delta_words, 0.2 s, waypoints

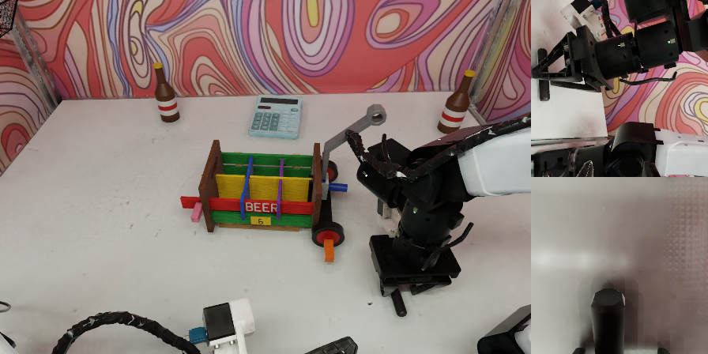R 189 482 271, 1 100 -3, 100 -1 2, 39. L 62 365 134, 73 2 68, 21 -96 -20, 30. Camera 495, -2 68 74, 100 3 0

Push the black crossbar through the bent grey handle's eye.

R left 4 down 2 away 4 tipaway 1 tipleft 1 open 1 L right 0 tipaway 0 close 1
